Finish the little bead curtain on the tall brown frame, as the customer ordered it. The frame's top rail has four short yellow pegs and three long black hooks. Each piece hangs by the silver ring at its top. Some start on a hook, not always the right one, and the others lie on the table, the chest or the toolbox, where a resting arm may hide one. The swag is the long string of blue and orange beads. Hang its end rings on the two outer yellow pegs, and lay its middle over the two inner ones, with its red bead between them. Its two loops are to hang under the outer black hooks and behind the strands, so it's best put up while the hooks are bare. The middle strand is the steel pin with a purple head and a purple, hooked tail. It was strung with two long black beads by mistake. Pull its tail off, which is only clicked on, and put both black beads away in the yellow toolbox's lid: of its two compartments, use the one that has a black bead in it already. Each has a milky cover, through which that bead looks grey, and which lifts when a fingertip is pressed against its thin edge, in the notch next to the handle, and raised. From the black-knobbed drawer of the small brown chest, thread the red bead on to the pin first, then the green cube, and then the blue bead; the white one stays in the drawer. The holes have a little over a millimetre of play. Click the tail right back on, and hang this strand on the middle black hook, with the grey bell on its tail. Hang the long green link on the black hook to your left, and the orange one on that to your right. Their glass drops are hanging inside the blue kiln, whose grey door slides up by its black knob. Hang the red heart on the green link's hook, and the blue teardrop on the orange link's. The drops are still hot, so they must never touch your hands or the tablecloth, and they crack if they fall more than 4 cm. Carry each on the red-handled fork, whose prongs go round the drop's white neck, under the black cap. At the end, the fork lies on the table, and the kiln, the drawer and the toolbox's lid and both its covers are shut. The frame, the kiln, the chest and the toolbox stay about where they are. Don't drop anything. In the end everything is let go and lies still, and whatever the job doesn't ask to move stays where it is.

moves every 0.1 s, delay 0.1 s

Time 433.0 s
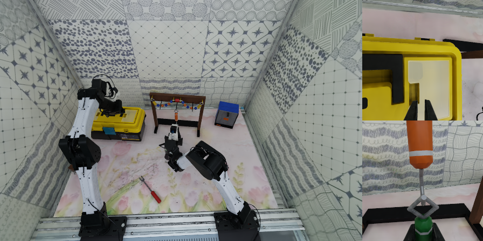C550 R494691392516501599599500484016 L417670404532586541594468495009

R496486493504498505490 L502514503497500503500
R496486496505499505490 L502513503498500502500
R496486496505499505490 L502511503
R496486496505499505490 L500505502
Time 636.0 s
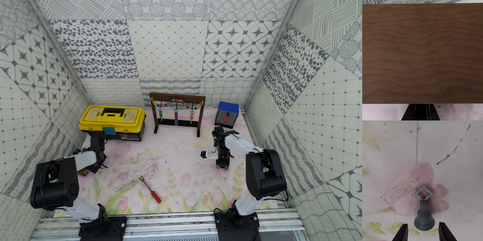C550 R559710342516599496522501598035 L375717343446582517530501595013

hold
hold
R500499502
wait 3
R501511502501499500500 L500500500500500500514
R502521501 L500500500500500500513
R503524501501498499500 L499500500500499500510
R502523501 L502493498500498501507
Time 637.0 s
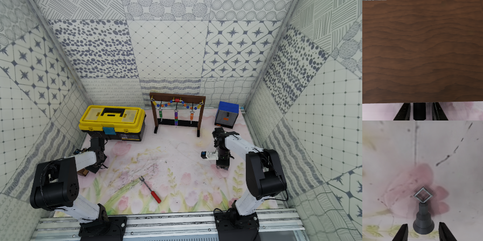C550 R559712342516599496522501598035 L376717343447583517531500595025

R501517504 L505489497500498501506
R501514504 L507485496
R502512502 L507482497501498502500
R502511501 L504480499502497502500
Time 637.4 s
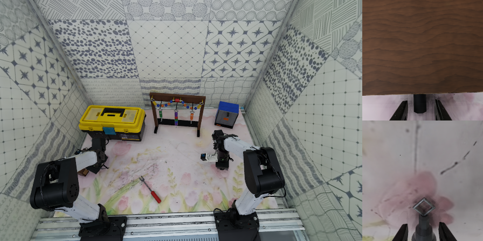C550 R559717342515599497520500598035 L378717342448584517533502595031

R502511500 L502481500503496502500
R502511500 L501481500503496503500
R502511499 L501480500503496503500
R502510499 L501480501503497503500
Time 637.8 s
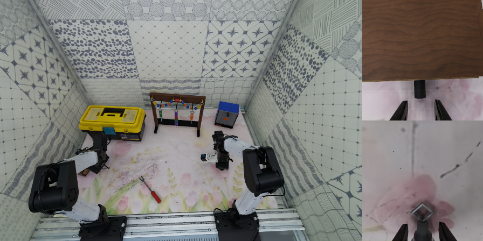C550 R559718343515599497520500598035 L380715342449584517533501594031

R501508499 L498482501503496503500
R501507499 L496484502503496504500
R501506499 L495486502503496504500
R501506498 L495486503503496504500
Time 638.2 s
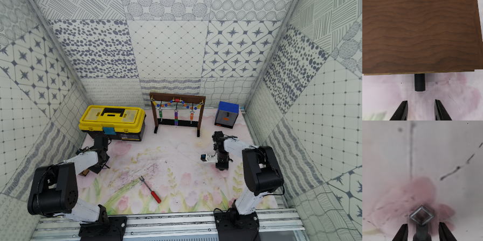C550 R560719343515599498520499598035 L381714341449584517533501594031

R501505498499500500493 L495486503503497504500
R501504498499500500493 L495486503503497504500
R501502500499500500486 L495488503503497503500
R500501500500500500486 L496492502502498502500
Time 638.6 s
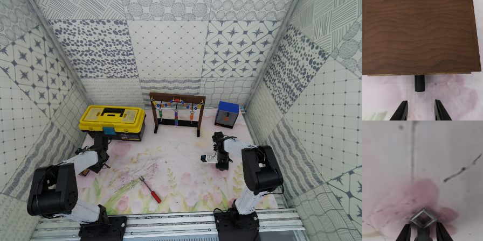C550 R560720342516599497520500598026 L381712342447583517531501595031

R500501500500500500486 L498497500
R500500500500500500490
R500499500500500500492
R500499500500500500492
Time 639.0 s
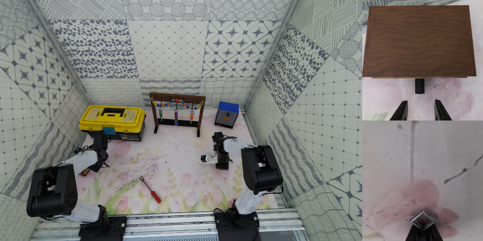C550 R560721342516599496520500598012 L380710342446582517530500595031

R500499500500500500495
hold
hold
hold
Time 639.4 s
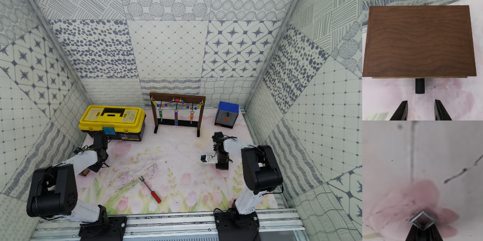C550 R560721342516599496520500598012 L380710342446582517530500595031

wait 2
R499488500 L506496503503507500500
R498476501501501501490 L512492506506514500500
R490472506506503504490 L517490507509520500500
R483470513511506508490 L521491509509523500500
R476476517515509512490 L522493512509525499500
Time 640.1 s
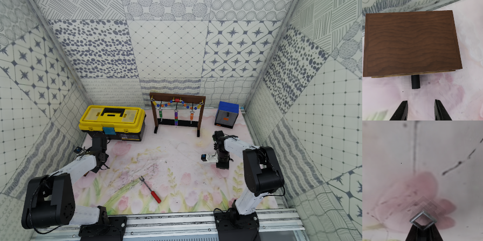C550 R560717343515599498521499598012 L382707342447580528540494592031

R470482519517512515490 L523492514510526499500
R465486522519513517490 L524492515510526499500
R463489522520513518490 L525491516511527500500
R464489523521513519490 L525490516511527500500
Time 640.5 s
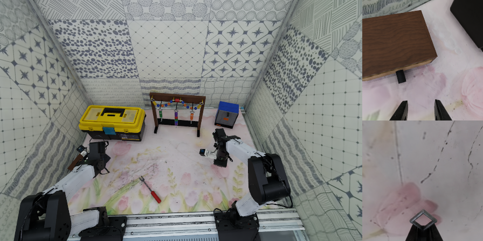C550 R554712347505599511531488594012 L387703344454576547558486580031

R464488526522514519490 L524489515512527500500
R463486529523514520490 L524488516512527500500
R462484531523514520490 L525487517513527500500
R462483532524514521490 L526487516513528500500
